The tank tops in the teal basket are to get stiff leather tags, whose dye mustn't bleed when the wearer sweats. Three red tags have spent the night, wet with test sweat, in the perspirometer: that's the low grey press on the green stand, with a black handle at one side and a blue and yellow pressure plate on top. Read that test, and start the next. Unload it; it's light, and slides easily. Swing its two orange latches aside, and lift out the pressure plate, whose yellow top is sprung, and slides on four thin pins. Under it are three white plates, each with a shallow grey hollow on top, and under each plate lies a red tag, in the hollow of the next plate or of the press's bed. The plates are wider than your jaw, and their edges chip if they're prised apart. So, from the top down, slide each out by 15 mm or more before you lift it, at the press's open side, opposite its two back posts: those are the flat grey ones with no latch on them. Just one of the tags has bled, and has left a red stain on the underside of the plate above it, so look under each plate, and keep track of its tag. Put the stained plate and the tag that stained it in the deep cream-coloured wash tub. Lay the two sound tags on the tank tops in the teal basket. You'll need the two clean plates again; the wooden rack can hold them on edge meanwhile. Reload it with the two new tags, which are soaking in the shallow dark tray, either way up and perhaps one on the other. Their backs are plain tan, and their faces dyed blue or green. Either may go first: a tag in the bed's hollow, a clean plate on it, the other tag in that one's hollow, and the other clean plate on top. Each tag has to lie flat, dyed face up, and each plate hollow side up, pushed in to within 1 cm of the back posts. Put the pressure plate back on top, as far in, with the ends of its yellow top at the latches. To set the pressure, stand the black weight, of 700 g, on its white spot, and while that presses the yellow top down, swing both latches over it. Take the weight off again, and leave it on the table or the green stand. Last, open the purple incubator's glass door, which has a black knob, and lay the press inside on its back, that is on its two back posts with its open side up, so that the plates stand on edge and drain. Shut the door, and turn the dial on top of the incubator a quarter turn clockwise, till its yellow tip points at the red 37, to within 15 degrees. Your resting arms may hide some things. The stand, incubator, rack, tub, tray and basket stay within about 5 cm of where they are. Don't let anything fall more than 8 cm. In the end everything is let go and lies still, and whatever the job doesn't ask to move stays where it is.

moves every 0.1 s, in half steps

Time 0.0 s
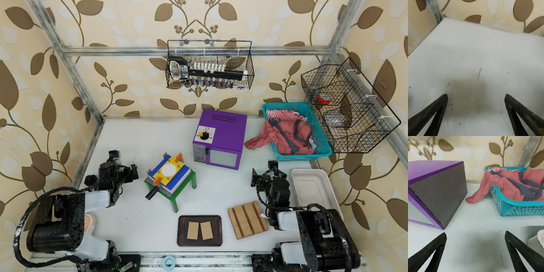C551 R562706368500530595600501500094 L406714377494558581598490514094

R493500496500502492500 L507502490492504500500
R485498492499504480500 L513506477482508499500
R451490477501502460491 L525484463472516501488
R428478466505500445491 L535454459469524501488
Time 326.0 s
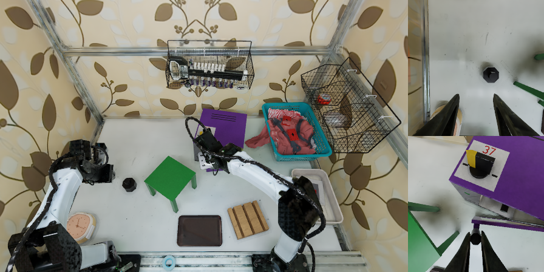C551 R501689374489582557599501517016 L399693354499592538600500502055

R507518569488550492500
R510516560490540493500
R507516539491524495500
R501514528491512498500
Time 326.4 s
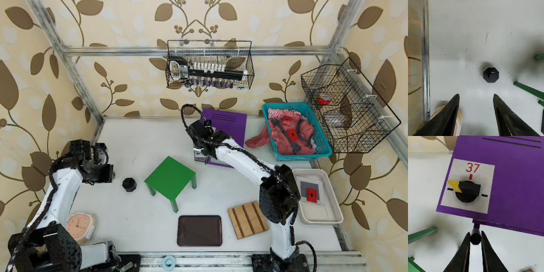C551 R501689384501583556600500498016 L399693354499592538600500502055

R501514520494506497500
R499514518
R497514519
R497514519
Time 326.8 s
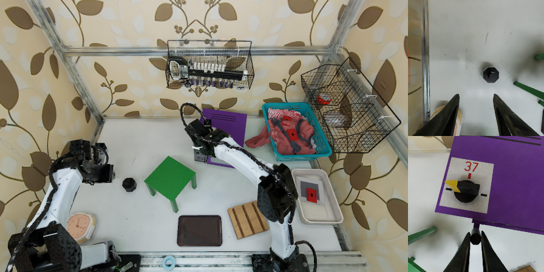C551 R501689384503584555600500496016 L399693354499592538600500502055

R497514519
R497514519
R497512519
R497512519
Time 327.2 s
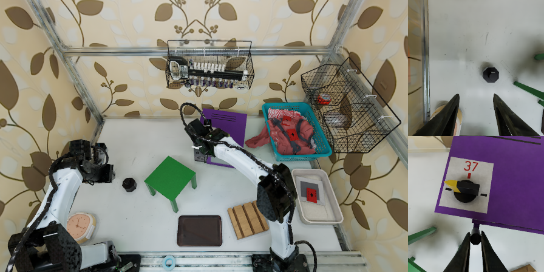C551 R501689384503584554600499495016 L399693354499592538600500502055

R497514519
R497512519
R497514519
R497512519
R497514519
R495512514501498499514
R493510510501496499508
R493504507501494499514
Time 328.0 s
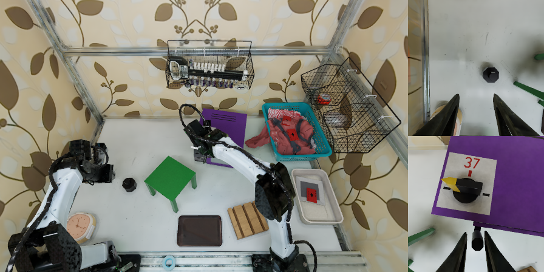C551 R500692384504585553600499495028 L399693354499592538600500502055

R497490503503494500508
R500486503504496501505
R502488504
R505478491501494499500
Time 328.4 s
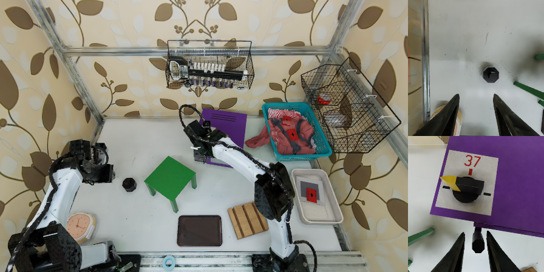C551 R500693384503585553600499496034 L399693354499592538600500502055

R506468478500492497500
R501440466497470494500
R498414455495450490500
R488394481500420492500
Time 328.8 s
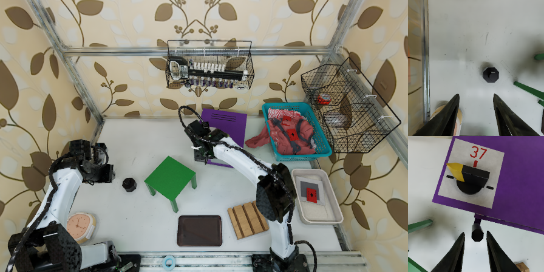C551 R500690381500587549599495509034 L399693354499592538600500502055

R479386511504398496500
R478400536510390501500
R485422546511390500500
R485450543511390500500
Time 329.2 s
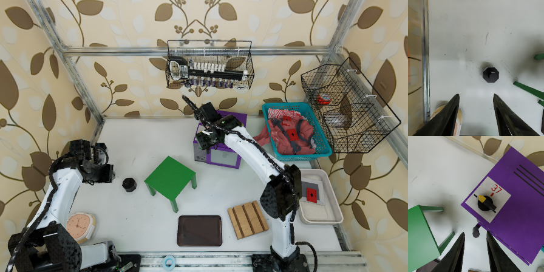C551 R498676387477585547586495552034 L399693354499592538600500502055

R475468539511386500500
R476490535511390502500
R480496533513396504500
R486500528515412508500
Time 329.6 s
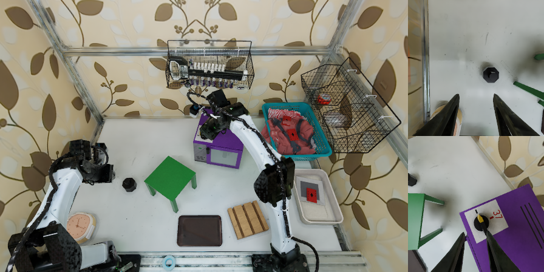C551 R497676397457583535554492584034 L399693354499592538600500502055

R486502525515428511500
R489500512510448509500
R492494509509464508500
R496488502506478505500
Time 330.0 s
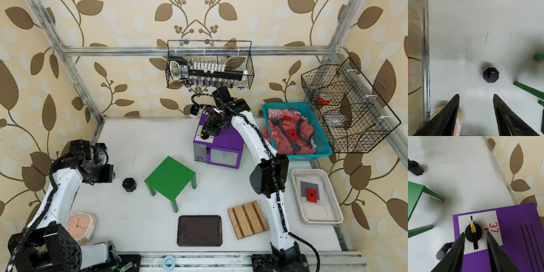C551 R496679402448580528535490593034 L399693354499592538600500502055

R497482497504488504500
R498482496503492506500
R500484497502494504500
R500486497502494504500
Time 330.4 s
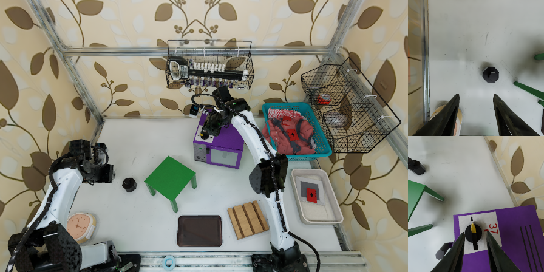C551 R496678402447580528533489594034 L399693354499592538600500502055

R500486497502494504500
R501490496502494504500
R501494499
R501494499
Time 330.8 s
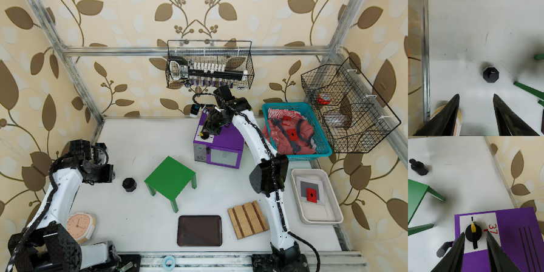C551 R496677402445579527531489595034 L399693354499592538600500502055

R500496497
R499496499
R499496499
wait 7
R503506500500500497500
R504516501501500493500
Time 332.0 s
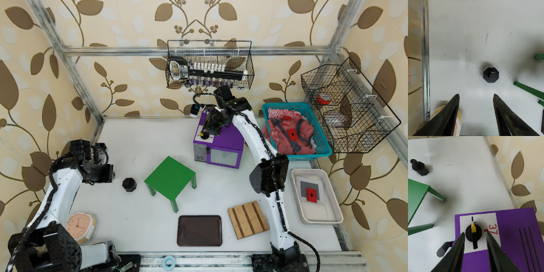C551 R496677402445579526530490595034 L399693354499592538600500502055

R504532501498498490500
R506546503498498487500
R504540504500498489500
R504542504498498487500
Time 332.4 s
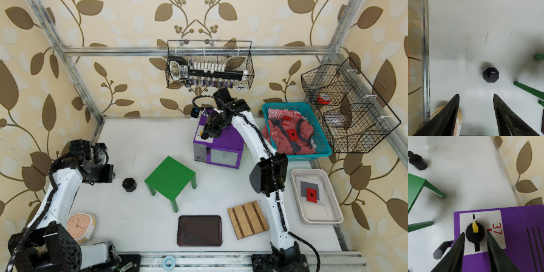C551 R497682401447582524529491595034 L399693354499592538600500502055

R500524506501500493500
R497518506
R497518506
R497514506
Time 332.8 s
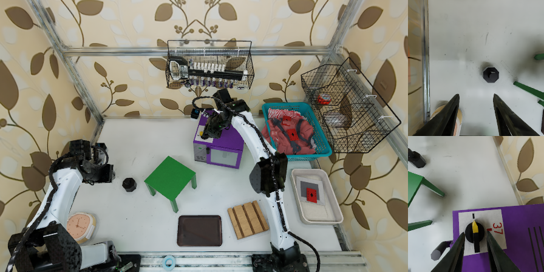C551 R497683401448582524529491595034 L399693354499592538600500502055

R496514504501500496475
R496514504501500496475
R496514504501500496488
R496512504
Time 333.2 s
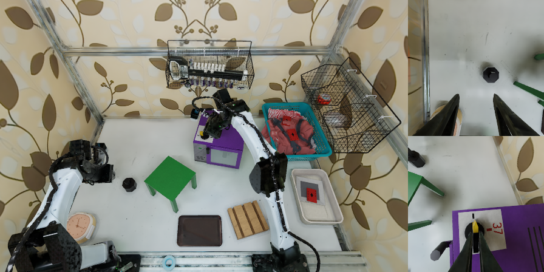C551 R497683401448582524529490595009 L399693354499592538600500502055

R497512503
R497512503
R498508514500518500500
R500504524499536504500
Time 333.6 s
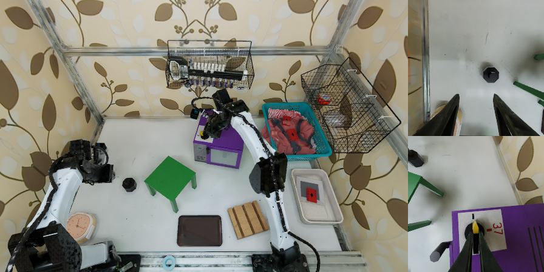C551 R497683401449583525529490595009 L399693354499592538600500502055

R501502525496564507500
R508496527493586510500
R511496524492596512500
R515494519491598513500
